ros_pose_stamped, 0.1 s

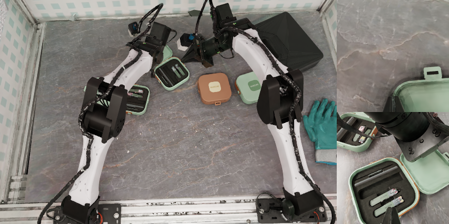R 493 -11 72, -3 79 -61, 99 9 6, 0. L 561 148 18, 57 32 -76, 46 -89 -3, 3. Camera -20 47 880, 37 1 -93, -3 -100 -2
right_pose: {position: {x: 0.4933, y: -0.0110, z: 0.0724}, orientation: {x: -0.596, y: -0.671, z: -0.318, w: 0.306}}
right_gripper: {position: 0.0000}
left_pose: {position: {x: 0.5608, y: 0.1482, z: 0.0178}, orientation: {x: -0.913, y: -0.217, z: -0.333, w: 0.095}}
left_gripper: {position: 0.0032}

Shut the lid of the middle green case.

right_pose: {position: {x: 0.4839, y: -0.0056, z: 0.0494}, orientation: {x: -0.592, y: -0.667, z: -0.298, w: 0.339}}
left_pose: {position: {x: 0.5668, y: 0.1573, z: 0.0292}, orientation: {x: -0.910, y: -0.226, z: -0.338, w: 0.083}}
left_gripper: {position: 0.0000}
